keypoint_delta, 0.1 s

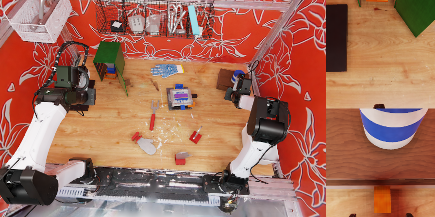R 413 811 579, 19 71 68, 96 0 -26, 45. L -299 640 431, 2 82 58, 100 0 -4, 0. Camera 857, 2 86 50, 100 -2 0

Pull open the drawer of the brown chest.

R508512517506501497498499500 L500500500500500501500500501
